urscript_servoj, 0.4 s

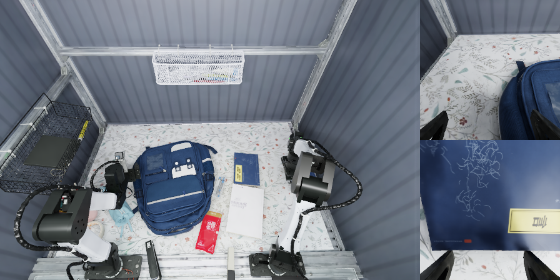R joints -18 121 87 -53 7 74, 377 -444 22, -1 -12 -99, -100 3 1, 77. L joints -1 94 26 44 -12 1, 401 338 87, 89 20 -41, 17 -98 -11, 93. Camera -114 -67 903, 63 0 -78, -1 -100 -1
servoj([-0.3144, 2.1185, 1.5126, -0.9292, 0.1278, 1.2850]) # right
rq_move(45) # right
servoj([-0.0097, 1.6475, 0.4521, 0.7595, -0.2037, 0.0260]) # left
rq_move(0) # left

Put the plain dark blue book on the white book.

servoj([-0.3180, 2.1505, 1.5393, -0.9243, 0.1554, 1.2999]) # right
rq_move(46) # right
